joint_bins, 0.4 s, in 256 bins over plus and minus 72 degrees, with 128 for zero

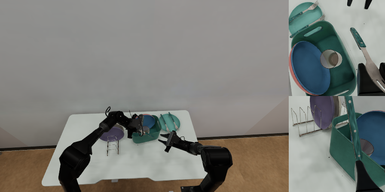R joints -4 98 -29 -68 -55 12, 323 -148 216, 53 74 -42, 84 -49 21, 30. L joints -31 104 -91 -27 58 86, 341 0 302, 8 -56 -82, -95 21 -24, 22. Camera -90 2 1056, 70 -5 -72, -5 -100 2

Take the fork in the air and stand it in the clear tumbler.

119 141 106 130 153 154 77 125 149 93 157 141 95 1
